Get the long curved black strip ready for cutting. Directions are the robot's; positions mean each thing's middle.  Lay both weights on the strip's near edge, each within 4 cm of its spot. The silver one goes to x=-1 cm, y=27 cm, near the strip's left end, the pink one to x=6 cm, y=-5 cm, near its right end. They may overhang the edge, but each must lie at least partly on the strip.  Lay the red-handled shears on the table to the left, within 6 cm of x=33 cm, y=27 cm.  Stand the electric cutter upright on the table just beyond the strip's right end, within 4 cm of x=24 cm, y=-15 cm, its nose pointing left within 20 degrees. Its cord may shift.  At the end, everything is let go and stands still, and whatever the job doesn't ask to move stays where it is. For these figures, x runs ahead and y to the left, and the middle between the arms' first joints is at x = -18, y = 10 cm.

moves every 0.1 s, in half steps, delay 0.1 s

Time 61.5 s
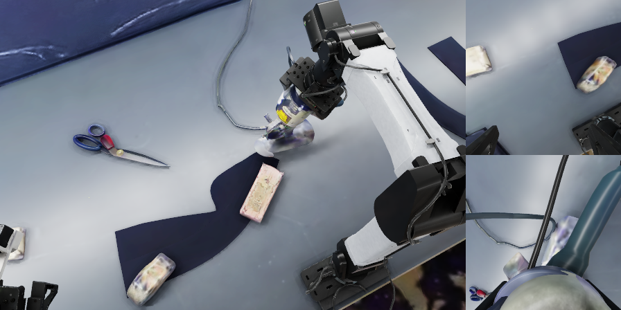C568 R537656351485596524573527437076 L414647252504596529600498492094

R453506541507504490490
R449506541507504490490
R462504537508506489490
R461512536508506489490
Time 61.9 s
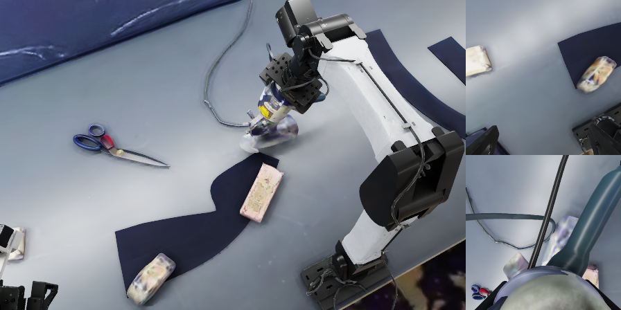C568 R527657355485596523575526439076 L414647252504596529600498492094

R463520530508506489490
R480516528508508489490
R491524529510508490490
R500528530512510490490
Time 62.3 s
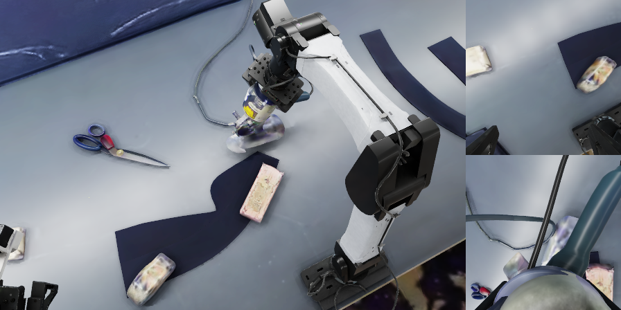C568 R519660356484597521576525440076 L414647252504596529600498492094

R507522529512510490490
R509532525512510490490
R512542520508508489490
R515548515507508488490
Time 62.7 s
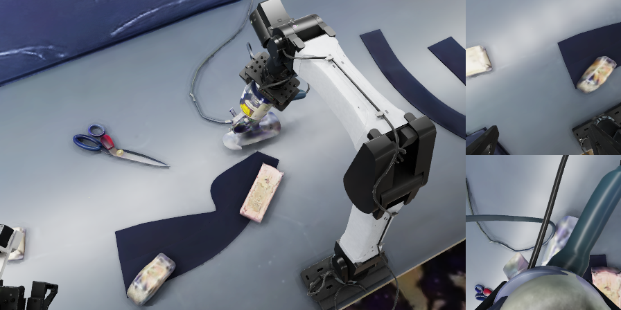C568 R517662358483596523575528440076 L414647252504596529600498492094

R516540513507508488490
R515536515508508489490
R514534516509508487490
R514530516508508489490
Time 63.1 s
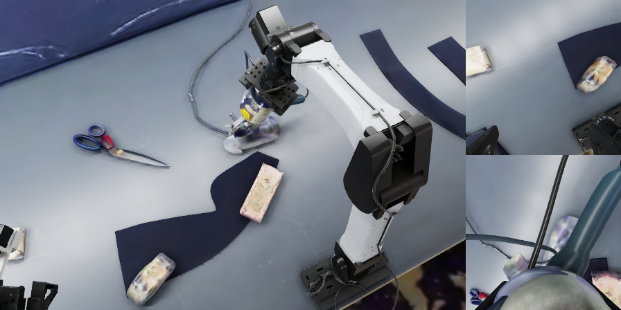C568 R518666358484596522575527440076 L414647252504596529600498492094

R515526515508508489490
R516524513508508489490
R514526512507508488490
R515524510507508488490
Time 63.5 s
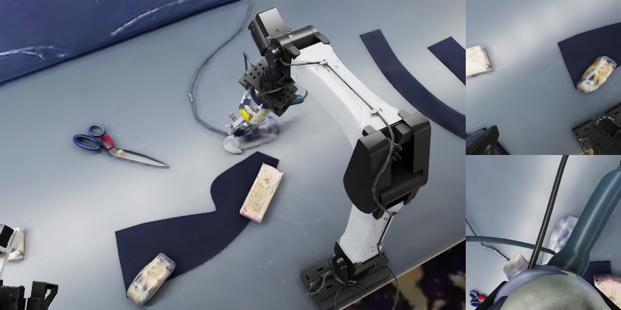C568 R517667359483596523575527440076 L414647252504596529600498492094

R517522511507508488490
R517522511507508488490
R515522510507508488490
R516520508507508488490
R516520508507508488519
R516520508507506488519
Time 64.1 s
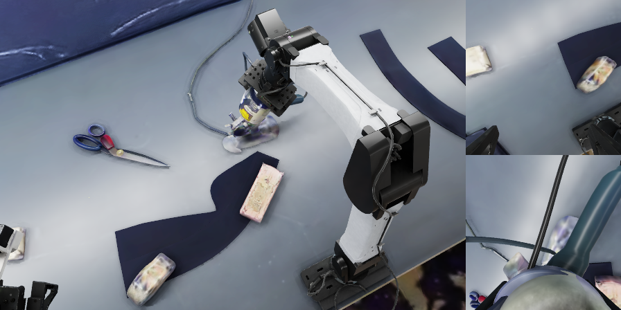C568 R517668359484596525575528440076 L414647252504596529600498492094

R519518503503506490517
R525530491494504486500
R524536485490504485500
R519534485489502487500
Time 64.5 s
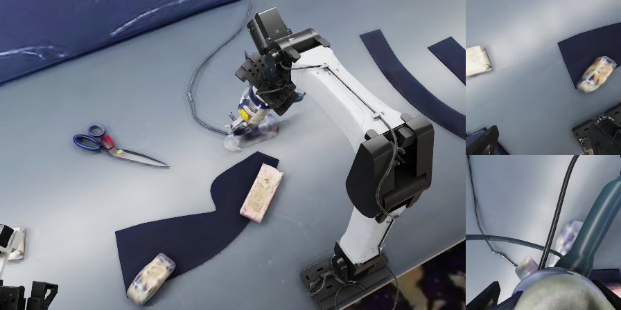C568 R517666362484594532574532441093 L414647252504596529600498492094

R515530485488500489500
R512530482486500492500
R510530481486500492500
R509528480485500494500
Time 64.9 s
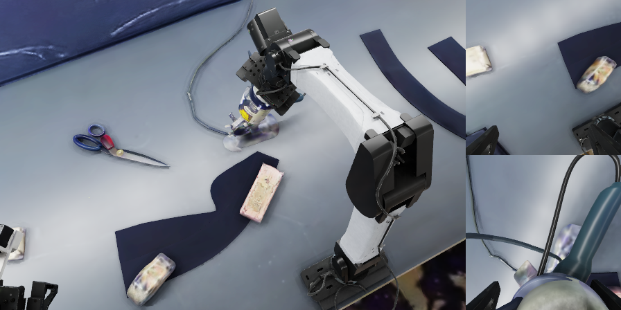C568 R518666362487594533574531440093 L414647252504596529600498492094

R507526483487500495500
R505516487490500497500
R503512490495500497500
R502510492
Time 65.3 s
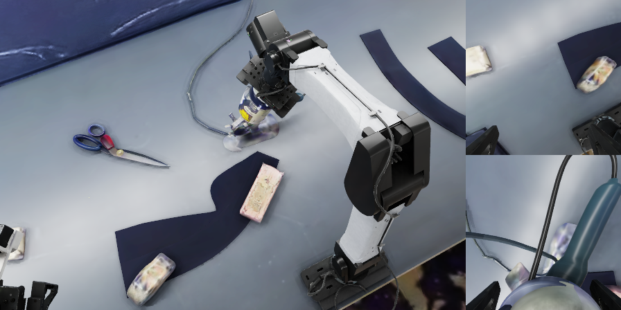C568 R519668362488595530574529440093 L414647252504596529600498492094

R502510492
R502512492
R502510492
R502510492
R502510492
R502510492
R502510492
R504510493
R502510492
R505486487
R509462480
R512424468
R512380470
R512348468504500505500
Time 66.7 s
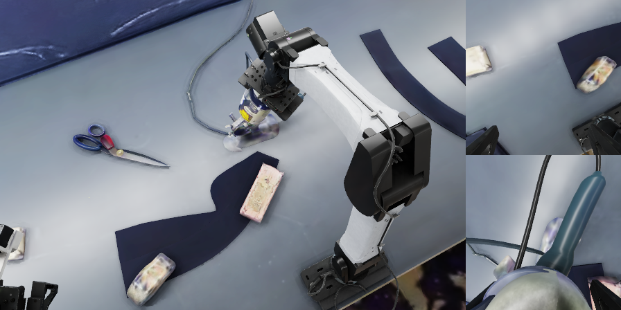C568 R520666358491597525575523438093 L414647252504596529600498492094

R514334462506500506500
R510374464506498506500
R508424468
R504464475
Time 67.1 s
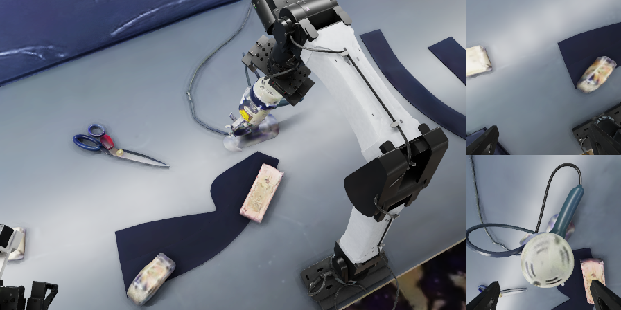C568 R522647355491596526575524438093 L414647252504596529600498492094

R498470487503498506500
R493466496507498508500
R491466500510498507500
R490466502511498508500
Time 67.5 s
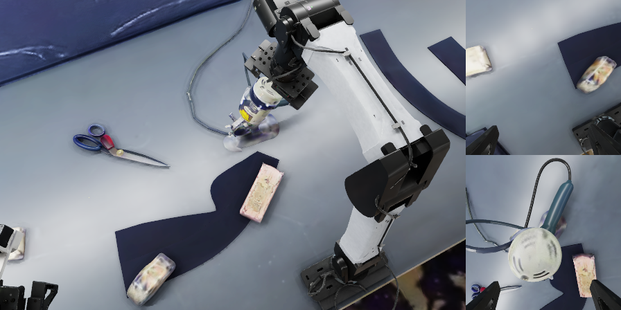C568 R523647352493597523575520437093 L414647252504596529600498492094

R490468502510500507500
R492474502508500506500
R494486503506500506500
hold
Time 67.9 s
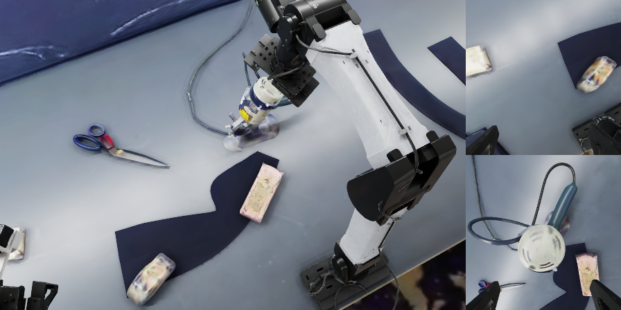C568 R522643353491596527575525439093 L414647252504596529600498492094

R497504501
R497508501
R499510502
R500510500
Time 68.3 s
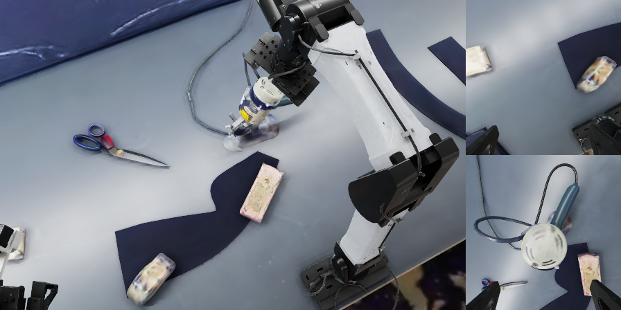C568 R522642353489595528575526439093 L414647252504596529600498492094

R500506500
R500504500
hold
hold
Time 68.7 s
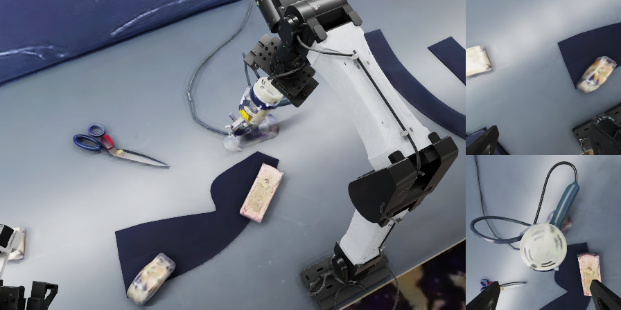C568 R522643353489596528575526439093 L414647252504596529600498492094

hold
hold
hold
hold
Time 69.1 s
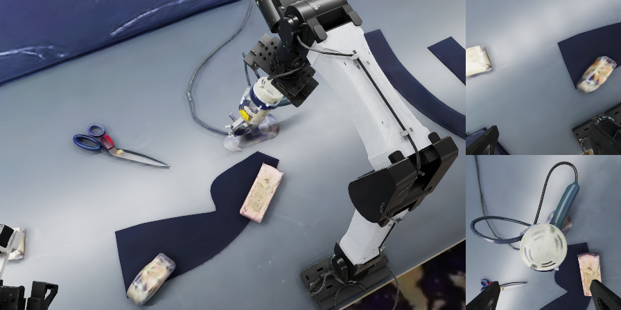C568 R522643353489595528575526439093 L414647252504596529600498492094

hold
hold
hold
hold
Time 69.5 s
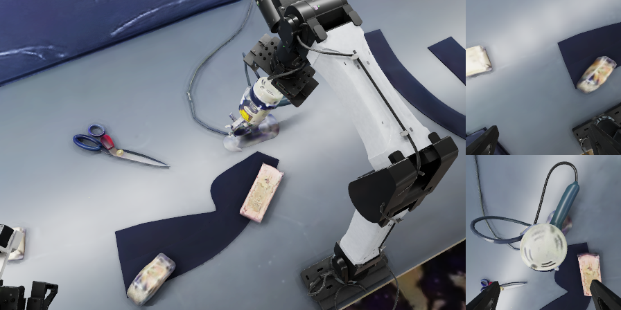C568 R522643353489595528575526439093 L414647252504596529600498492094

hold
hold
hold
hold
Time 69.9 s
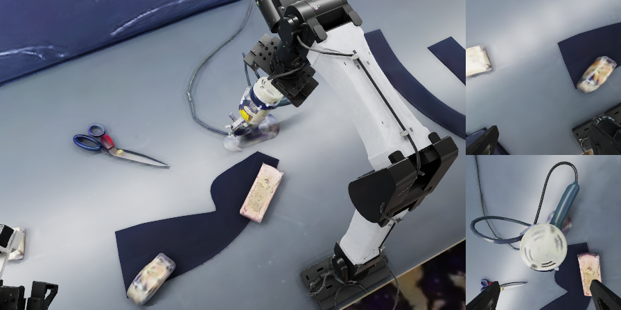C568 R522643353489595528575526439093 L414647252504596529600498492094

done
